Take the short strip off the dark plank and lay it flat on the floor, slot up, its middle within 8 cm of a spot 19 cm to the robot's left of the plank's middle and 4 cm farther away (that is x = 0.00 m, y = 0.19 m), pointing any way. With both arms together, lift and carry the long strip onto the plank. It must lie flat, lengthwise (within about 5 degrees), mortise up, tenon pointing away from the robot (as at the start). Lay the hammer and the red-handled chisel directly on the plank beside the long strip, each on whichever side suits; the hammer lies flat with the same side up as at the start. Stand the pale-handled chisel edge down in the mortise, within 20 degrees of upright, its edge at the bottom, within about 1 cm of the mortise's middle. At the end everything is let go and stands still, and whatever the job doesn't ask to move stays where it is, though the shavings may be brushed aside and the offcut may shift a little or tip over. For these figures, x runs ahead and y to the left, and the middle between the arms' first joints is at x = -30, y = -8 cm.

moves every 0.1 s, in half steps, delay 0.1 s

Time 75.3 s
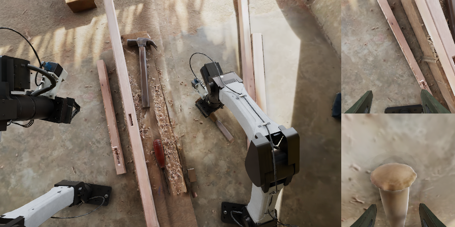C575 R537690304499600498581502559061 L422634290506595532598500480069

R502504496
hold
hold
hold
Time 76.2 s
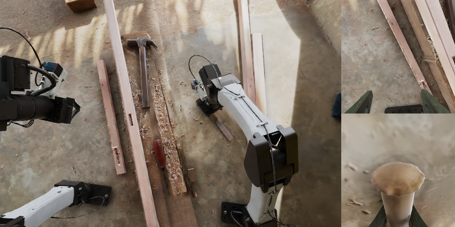C575 R537691303501600497581501559030 L422634290506595532598500480069

R500496502500500502470
R500496500500500500470
R500484500
R500474500
R496446504502500504490
R493420509505500506490
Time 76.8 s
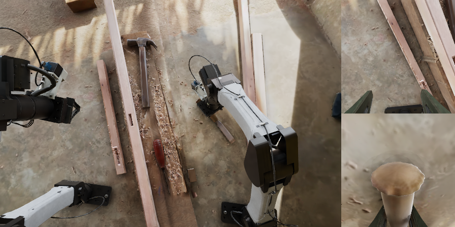C575 R538690301502600494581502559030 L422634290506595532598500480069

R482392518514494515490
R474374523521488526490
R463362516526480537490
R455356515529476547490
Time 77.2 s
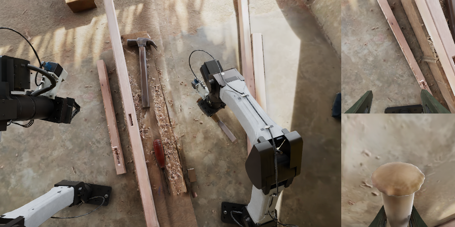C575 R536680301497600495579506561030 L422634290506595532598500480069

R451356511530472551490
R452362507526470554490
R454364505526470554490
R454362503526468556490
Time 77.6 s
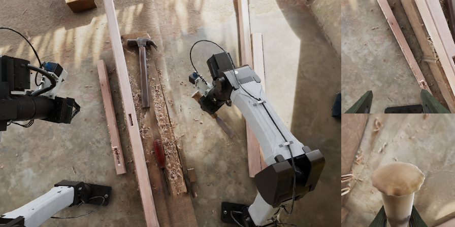C575 R530666300476597501568516571030 L422634290506595532598500480069

R450358501528468557490
R448356500528468557490
R443356496530468559490
R439356490530468559490
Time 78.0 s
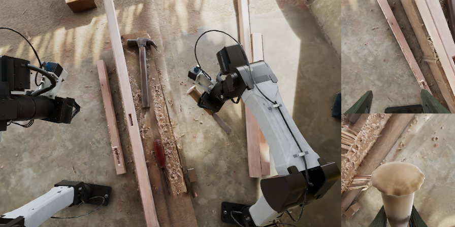C575 R523653300455589503553525581030 L422634290506595532598500480069

R432358487530468559490
R428356484531468561490
R421358478529468561490
R415358477531468563490
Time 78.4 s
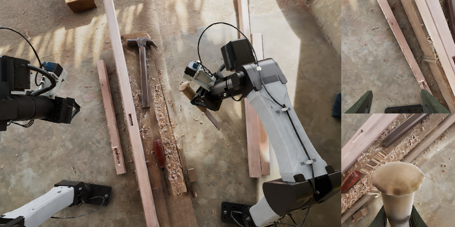C575 R515642299436577502537529588030 L422634290506595532598500480069

R406360472531468563490
R399360460529466563490
R402368452524466560490
R410378447518468556490
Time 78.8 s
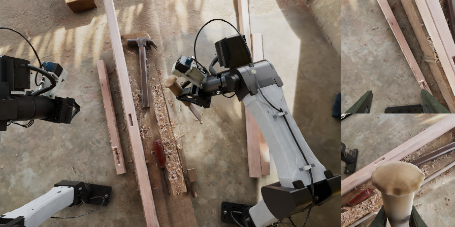C575 R501631299419559502518521596030 L422634290506595532598500480069

R432398449509474547490
R436406448507474546490
R434404449509474545490
R444406448506474540490
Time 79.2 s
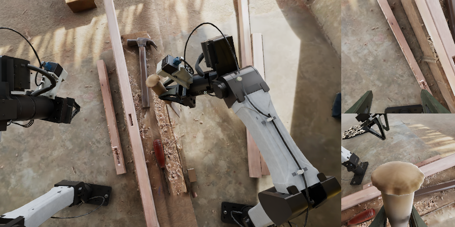C575 R488624297409542497504515599030 L422634290506595532598500480069

R443404440504472540490
R440400444509472543490
R452410447506474538490
R453418441500472534490
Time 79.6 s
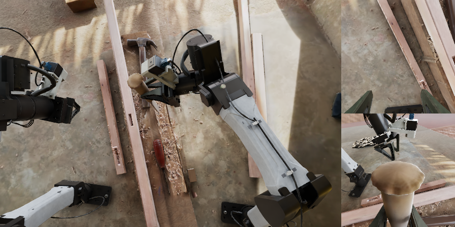C575 R478618295405529492494508599030 L422634290506595532598500480069

R452422445502472534490
R467436451499476526490
R475466454494478517490
R478490466495482513490
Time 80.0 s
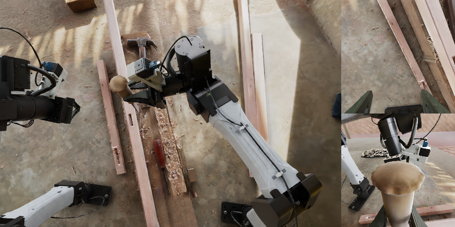C575 R469610290402514483483501599030 L422634290506595532598500480069

R485492475497488510490
R488506479494490505490
R492514485494492503490
R493514489498492504490
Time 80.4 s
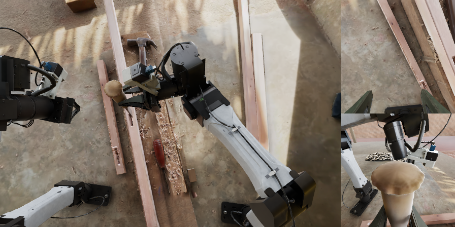C575 R466612287403509480480502598030 L422634290506595532598500480069

R497508488498492502490
R497506488498492502490
R497502488502494504490
R497504488502494504490
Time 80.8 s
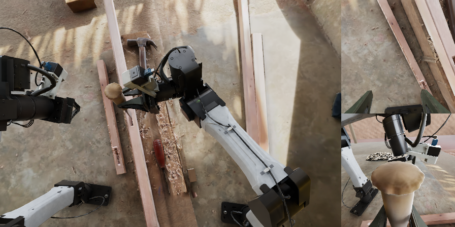C575 R465615287403509479479503598030 L422634290506595532598500480069

R497506488500494502490
R497506490502494502490
R497500492502494504490
R499496492504494504490
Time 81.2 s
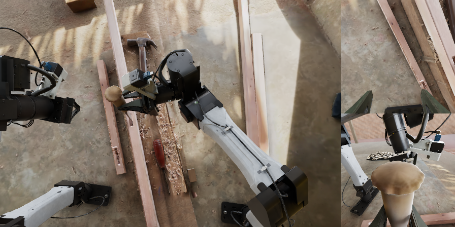C575 R464617286403509478479504598030 L422634290506595532598500480069

R499492492502496504490
R501490492502496504490
R501490492502496504490
R501486494504496504490
